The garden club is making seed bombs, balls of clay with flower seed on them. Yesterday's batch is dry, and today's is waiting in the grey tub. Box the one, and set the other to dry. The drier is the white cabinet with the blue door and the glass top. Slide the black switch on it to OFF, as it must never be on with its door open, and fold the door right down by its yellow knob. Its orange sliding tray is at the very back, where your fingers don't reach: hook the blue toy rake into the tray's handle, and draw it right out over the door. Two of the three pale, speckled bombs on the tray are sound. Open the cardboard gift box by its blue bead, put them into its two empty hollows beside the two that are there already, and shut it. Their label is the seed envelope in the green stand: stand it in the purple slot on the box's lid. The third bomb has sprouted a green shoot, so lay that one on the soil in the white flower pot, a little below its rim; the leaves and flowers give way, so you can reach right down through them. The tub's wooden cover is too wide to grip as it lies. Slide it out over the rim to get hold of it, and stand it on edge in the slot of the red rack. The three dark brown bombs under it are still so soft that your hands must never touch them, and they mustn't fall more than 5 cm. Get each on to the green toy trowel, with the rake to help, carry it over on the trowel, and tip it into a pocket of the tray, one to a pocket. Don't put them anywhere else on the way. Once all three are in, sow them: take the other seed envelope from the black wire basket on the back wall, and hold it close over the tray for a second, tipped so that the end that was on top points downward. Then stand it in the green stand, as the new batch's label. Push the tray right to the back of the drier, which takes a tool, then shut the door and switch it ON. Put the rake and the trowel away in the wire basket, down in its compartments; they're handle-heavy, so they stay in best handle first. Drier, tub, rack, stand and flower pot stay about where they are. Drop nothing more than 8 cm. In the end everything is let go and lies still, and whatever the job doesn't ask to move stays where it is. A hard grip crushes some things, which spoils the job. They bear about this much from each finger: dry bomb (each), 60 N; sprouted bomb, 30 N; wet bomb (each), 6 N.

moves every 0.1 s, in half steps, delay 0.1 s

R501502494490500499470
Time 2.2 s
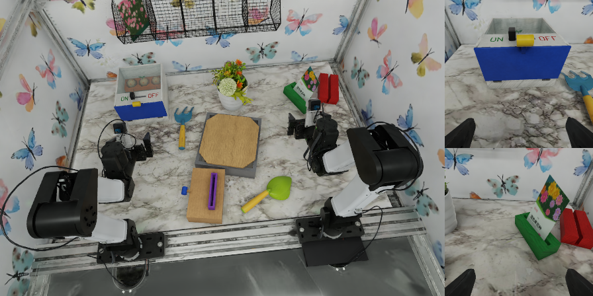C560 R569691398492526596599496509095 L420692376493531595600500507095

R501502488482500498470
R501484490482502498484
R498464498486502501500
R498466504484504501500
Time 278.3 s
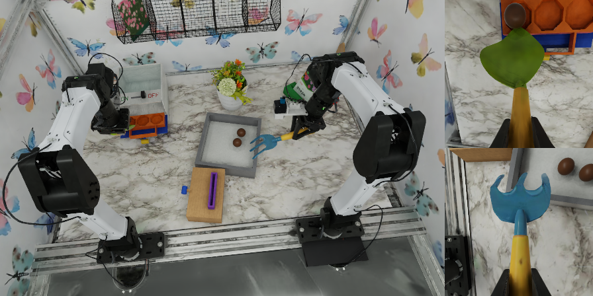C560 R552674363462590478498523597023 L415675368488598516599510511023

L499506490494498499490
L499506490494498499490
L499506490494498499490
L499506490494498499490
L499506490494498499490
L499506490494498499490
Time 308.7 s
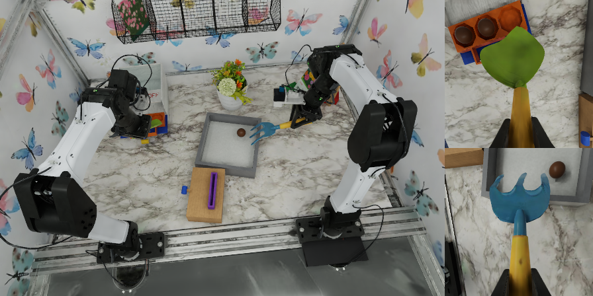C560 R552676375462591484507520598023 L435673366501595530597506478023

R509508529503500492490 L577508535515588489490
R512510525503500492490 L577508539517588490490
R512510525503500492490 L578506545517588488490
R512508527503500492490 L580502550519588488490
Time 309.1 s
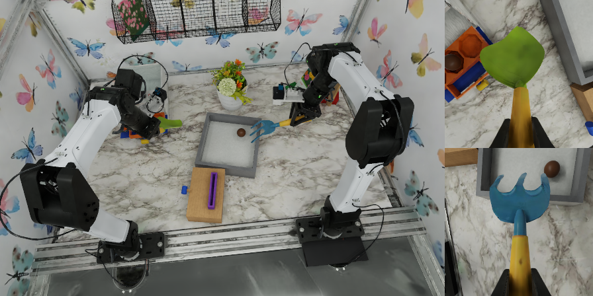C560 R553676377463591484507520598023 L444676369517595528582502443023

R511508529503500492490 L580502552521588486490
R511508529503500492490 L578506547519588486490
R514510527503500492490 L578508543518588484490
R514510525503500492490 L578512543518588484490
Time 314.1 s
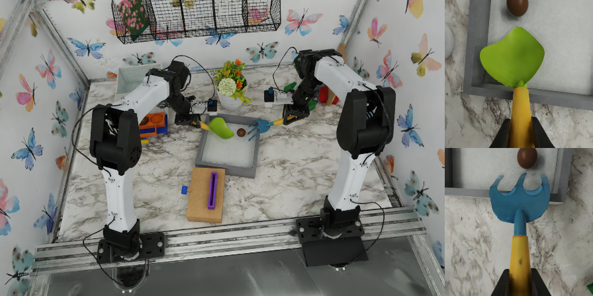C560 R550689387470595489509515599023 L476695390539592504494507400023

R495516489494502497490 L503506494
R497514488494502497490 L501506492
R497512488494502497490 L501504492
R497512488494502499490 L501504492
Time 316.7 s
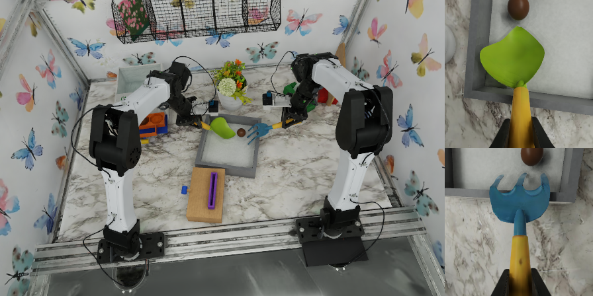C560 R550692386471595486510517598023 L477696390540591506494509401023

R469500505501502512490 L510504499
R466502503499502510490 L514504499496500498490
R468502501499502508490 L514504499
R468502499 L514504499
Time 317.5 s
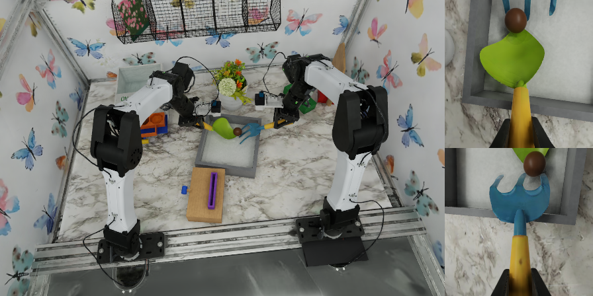C560 R542692385467594486510518598023 L479696389540591505494508401023

R475486506 L506506505
R477482508 L506506505
R477482506502500504490 L506506505
R477482506 L506504505
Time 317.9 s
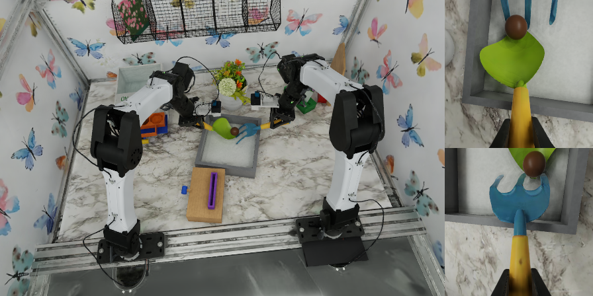C560 R539692386467594486510518598023 L479696389540591505494508401023

R482484504 L506504505
R487488505 L504506504
R491490505 L504506504
R493490505 L504506504
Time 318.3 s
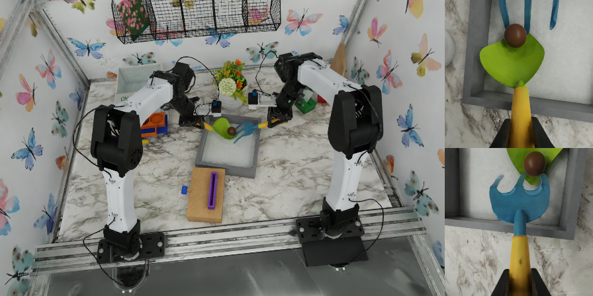C560 R537691386467594487510517598023 L479696389540592505494508401023

R493490505 L504506504
R493490505 L504506504
R493490505 L504506504
R493490505 L504506502
R493490505 L502506500
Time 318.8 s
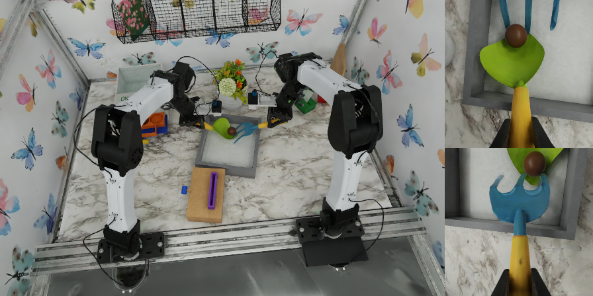C560 R537691386467594486510518598023 L479696389540591505494508400023

R493490505 L500504500
R493492505
R496494502
R496496500
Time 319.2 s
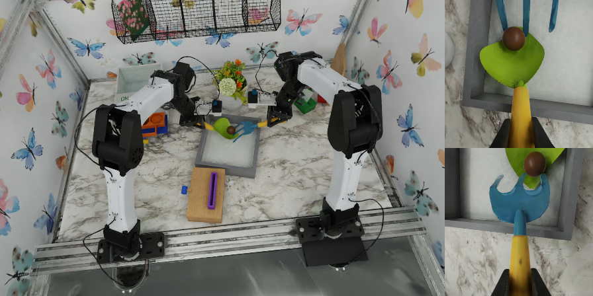C560 R537690386467593487510517598023 L480696389541591504494508400023

R496498500
R496496502
R496496502
R496496502
R496498502
R496498502
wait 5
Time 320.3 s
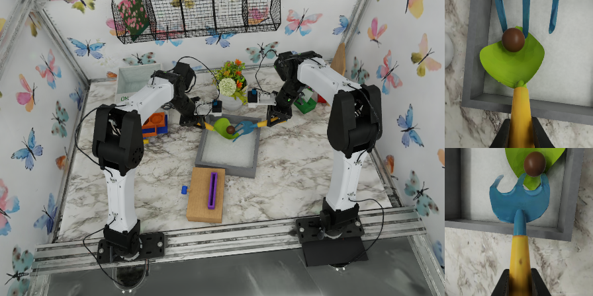C560 R537690386466593487510518598023 L480696389541591504494507400023

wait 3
R502494500 L500500500501502494490
R502488500 L502496500499504486490
R502484500 L500498498498504482490
R504482500 L498496500498504478490
R504482498 L498492500498506478490
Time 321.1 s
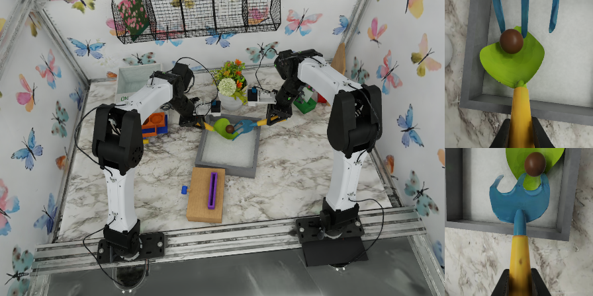C560 R536688387466593487510517598023 L479697389544590503494506400023

R506484497 L500488500500506476490
R507484495 L502484502502506476490
R509484495 L504480502502504474490
R508482497 L504478504502504474490
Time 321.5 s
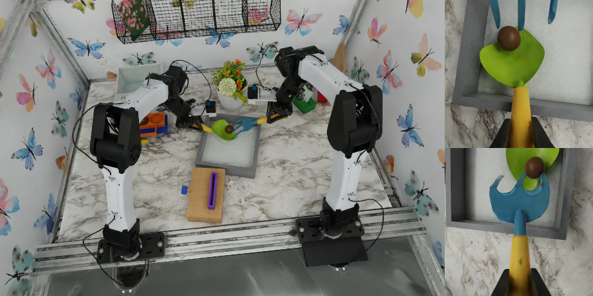C560 R536686387465593487510518598023 L477699389549587500494503400023

R508480497 L501480506502502476490
R521466488496496498490 L504468502502504476490
R532454477494494497490 L506458499500504474490
R548452480496492502490 L508446501502502474490
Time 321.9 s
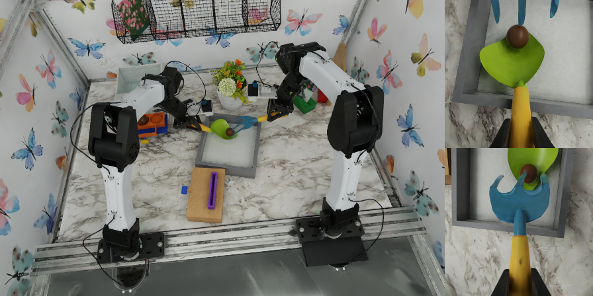C560 R536682387465593487509518598023 L476699389554584499494502400023

R560458485500492504490 L510438503502500474490
R573470489501492506490 L503426506504492474490
R577478489505492509490 L495412510508482475490
R582480488505496509490 L480406502510468477490
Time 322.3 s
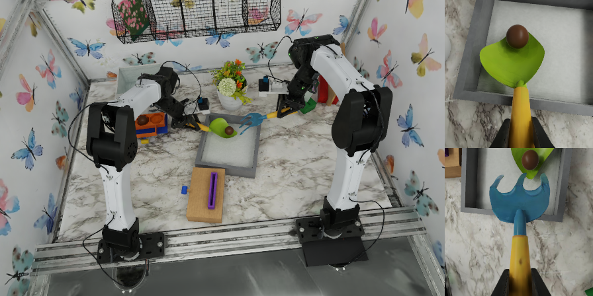C560 R545678387463592485508519598023 L475697389559581497497499400023

R584482486503502508490 L469398489512456481490
R556484481 L467396483515450485490
R528488479 L467400485517446490490
R508490477502494500490 L469414485515444491490
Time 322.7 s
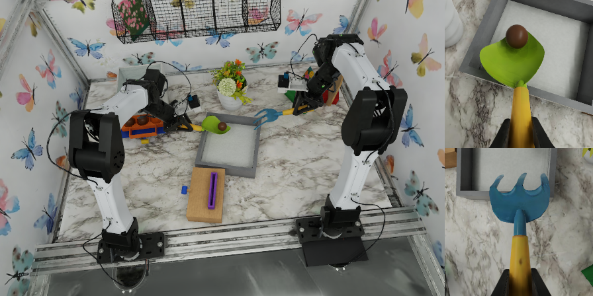C560 R557677388459590488511518598023 L468691384560580508517497402023

R500490476500494500490 L465424485513444495490
R502488478 L467430487513444495490
R502488480 L467430487514444497490
R502488480 L467434487516442498490
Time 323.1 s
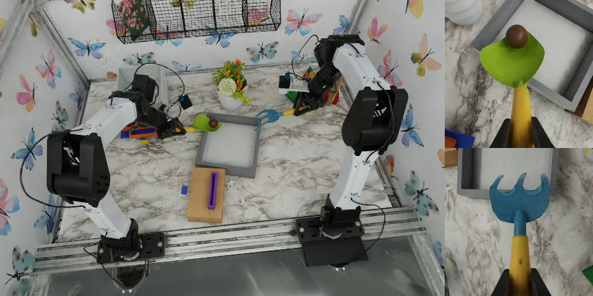C560 R557677388459590487510519598023 L463686377554582521542496409023

R502488480 L467436487516442498490
R502488480 L469438489516442498490
R502488480 L471442489516444498490
R502488482 L473446489518444498490
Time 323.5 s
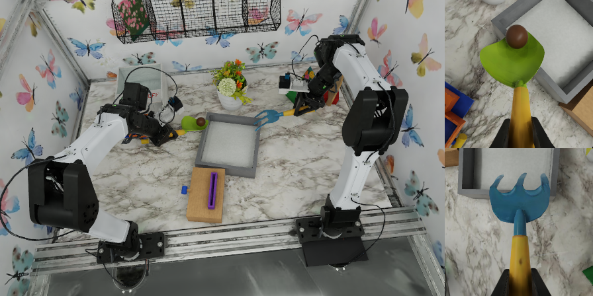C560 R557677387459590487509518598023 L457683371542584534566498425023

R503492488 L473448489518444500490
R503500494 L471450491518444500490
R502504496 L468452495518442498490
R502504498 L467458493518442498490
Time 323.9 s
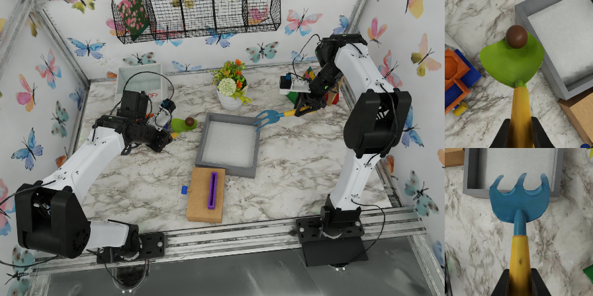C560 R557675386459590487508518598023 L452681366529585544582501443023

R502504498 L465462491518442498490
R502504498 L465466493518442500490
R502504498 L463466492518442500490
R502504498 L462470496516444498490
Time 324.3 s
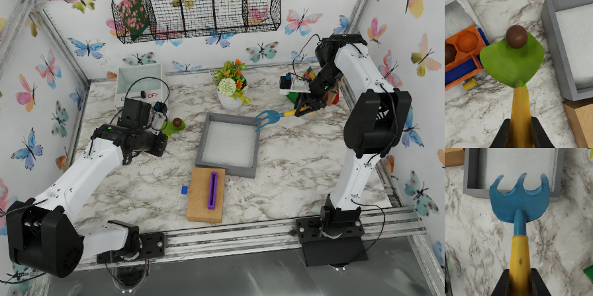C560 R557675385459590487508518598023 L448681362514586550594505466023

R502504498 L464470499516448498490
R502504498 L470470503518456498490
L476470504518460498490
L477470506518462498490
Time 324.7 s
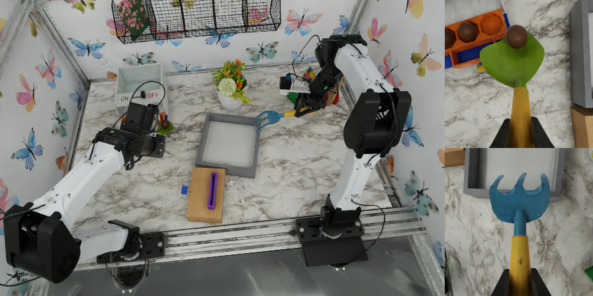C560 R557675385459590487508518598023 L444681360500586551599508487023

L475470506518462498490
L481468508518470498490
L485472513516472498490
L489476515516474498490
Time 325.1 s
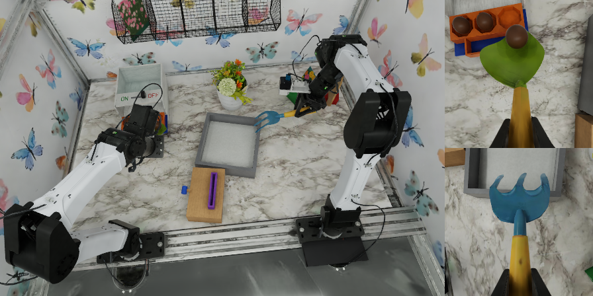C560 R557675385459590486508518598023 L441682359491586550600509502023

L492474517516480498490
L494470518516486498490
L496464518518490496490
L498464518518494496490
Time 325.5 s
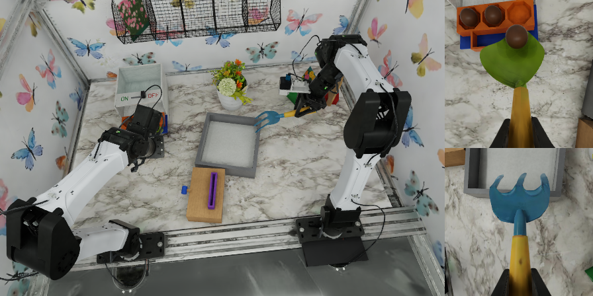C560 R557675385459590486508518598023 L440683359486586549599511509023

L500464518518494496490
L500464518518496496490
L500464518518496498490
L500464518518496498490
L500464518518496498490
L500464518518496496490
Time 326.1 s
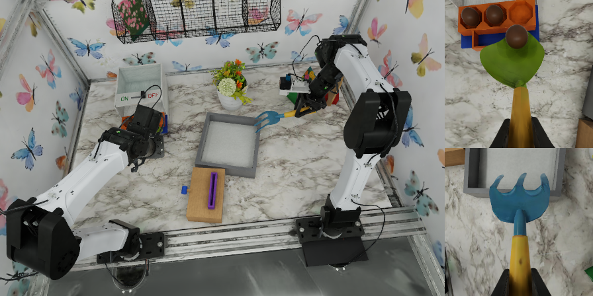C560 R557675385459590486508518598023 L440683359486586549599511510023

L500464518518496496490
L500464518518496496490
L500464518518496496490
L500464518518496496490
L500464518518496496490
L500464518518496496490
L502468518516498496490
L503476514512498497490
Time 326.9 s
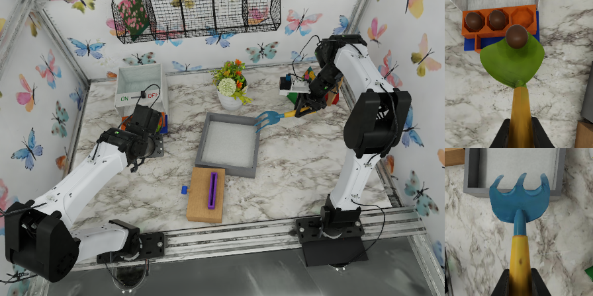C560 R557676385459590486508518598023 L439681359486585551599510511023

L503482512508500499490
L503484510508500499490
L503484510508500499490
L503484510506500499490
L503484510506500499490
L505484511506500497490
L503486510506500499490
L503486508506500499490
L505492509496500498490
L505500509486500497490
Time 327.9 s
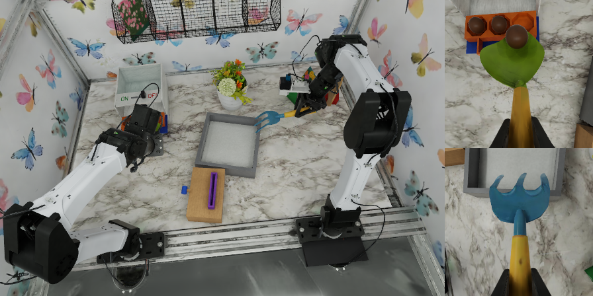C560 R557676385459590486508518598023 L439680360486584553599510512023

L507504511480500496490
L507512509476500496490
L505516507474500496490
L505514507474500496490
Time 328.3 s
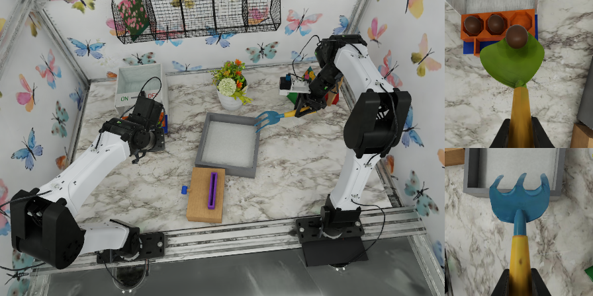C560 R557676385459590487508518598023 L440680363485587547599510512023

L504512502480502496490
L504508500484502497490
L502506502488502497490
L503504508488500497490
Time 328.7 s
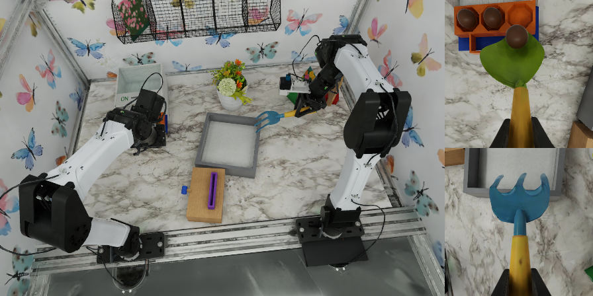C560 R557676385459590487508518598023 L441682364486591539599510512023

L503506512488500497490
L503506506490502497490
L502506500492502497490
L500504496494502497490
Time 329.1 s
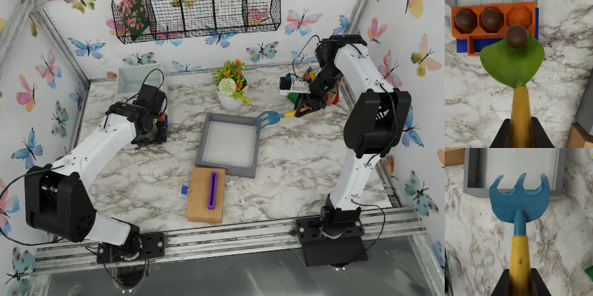C560 R557676385459590487508518598023 L441682367486592537599510513023

L500504496494502497490
L500504496
L502504496
L502504496
L502504496
L502504496
L502504496
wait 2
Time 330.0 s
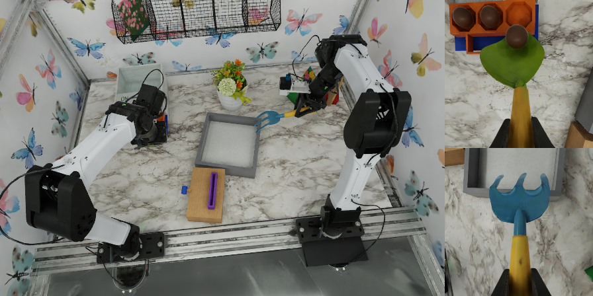C560 R557676385459590487508518598023 L441682366486593535599510512023

hold
L500498496494502501490
L499496494490500501490
L498494498488500501490
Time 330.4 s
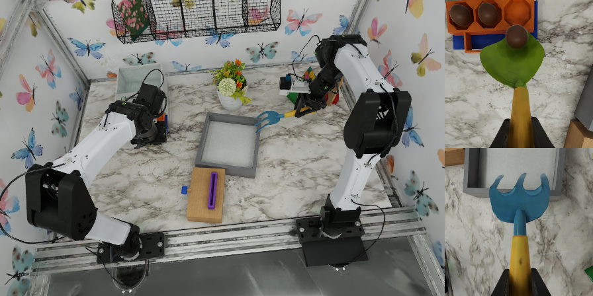C560 R557676385459590487508518598023 L441682366487593533599510511023

L498494498488500501490
L498496498488500501490
L498496496488500501490
L498496496488500501490
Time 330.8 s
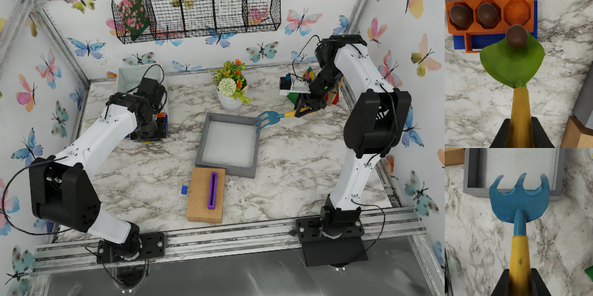C560 R557676385459590487508518598023 L441680367487595529599510511023

L498496498488498501490
L498496498488498501490
L498496498486498501490
L498496496486498501490
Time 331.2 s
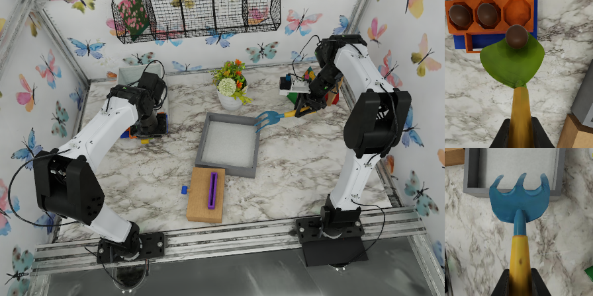C560 R557676385459590487508518598023 L441679368487596524599510511023

L498496496486500501490
L497498494486500501490
L497496494486500501490
L497496494486498501490
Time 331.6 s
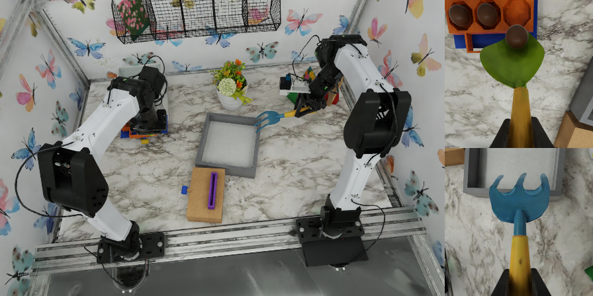C560 R557676385459590487508518598023 L441678370487597520599511511023

L499496494486498501490
L498498498488500501490
L498500500490500501490
L498500502492500501490
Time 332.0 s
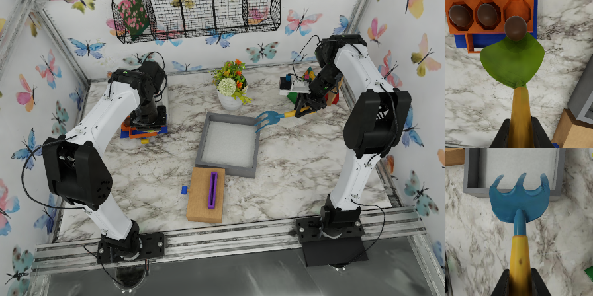C560 R557676385459590487508518598023 L442676371488598516599511511023

L498502498494500499490
L499502494
L499506490
L499504490
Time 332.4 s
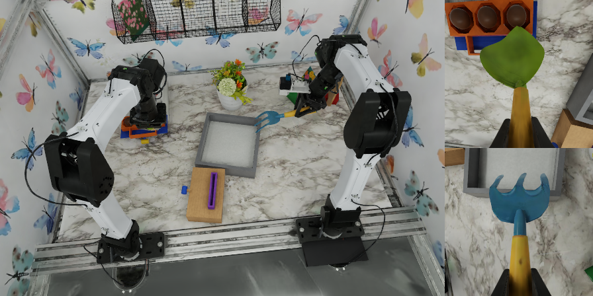C560 R557676385459590487508518598023 L441676372488598515599510511023

L499504492
L499506492
L499504492
L499504492
L499504492
L499504492
L499504492
L499504494
L499504494
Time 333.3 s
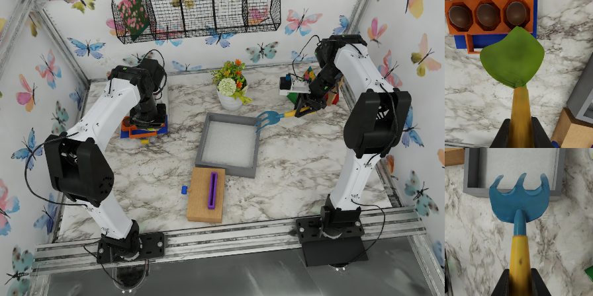C560 R557676385459590487508518598023 L441676372488598514599511511023

L500504496
L500504496
L500504498
L500504498
L500504498
L500504498
L500504498
L500504498
L500504498
L500504498
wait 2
R475470528517518516490 L506488499522500500490
R453440556531538529490 L512474499547502496490
R440412567543548538490 L524470506567508490490
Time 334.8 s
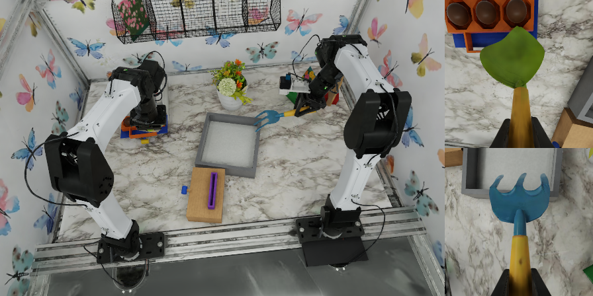C560 R556675387458590490511516598023 L441677371488598515599511511023

R433396568546550542490 L534458521580512483490
R434396562544546542490 L540466546582514482490
R438404561540544540490 L543476558576514481490
R442412561539542538490 L542480562572516481490
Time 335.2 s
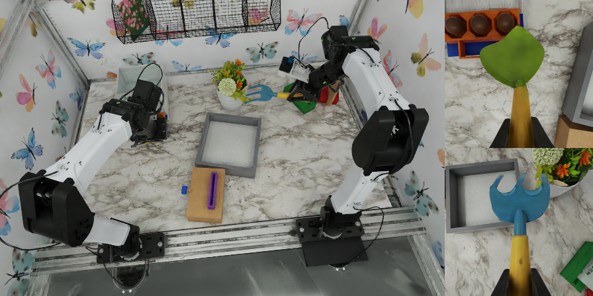C560 R549661393446581520532498595023 L445678367496591542600502506023

R448414563539540538490 L540474562572516481490
R450412566541538536490 L541466558572516479490
R453408568541538536490 L545458558574518479490
R457406570543538534490 L545454556572518479490
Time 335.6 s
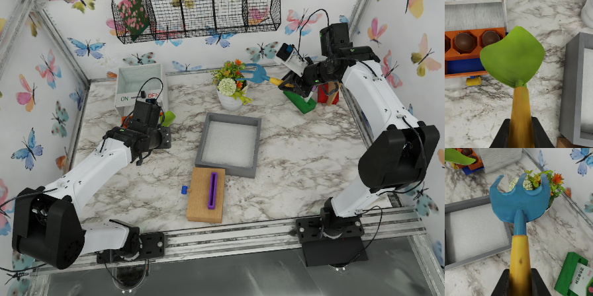C560 R542652397440569542549490587023 L448684370504579561600495500023

R463404573545540532490 L545452554570518478490
R465404573547542533490 L543450552568516478490
R467398575549544535490 L544448550566516478490
R469394577551544537490 L542450550562514480490
